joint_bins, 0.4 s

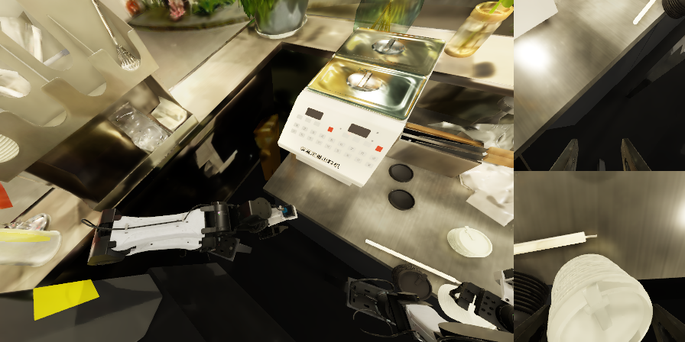R joints -71 73 43 -54 -2 -52, 74 -504 71, 7 -7 -100, -33 -94 5, 94. L joints -61 58 32 -20 3 3, 141 49 129, 30 -62 -72, -90 -44 0, 42. Camera 34 15 729, 40 27 -88, 30 -94 -15

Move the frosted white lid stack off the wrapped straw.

127 128 131 124 127 127 255 128 128 128 128 128 128 114
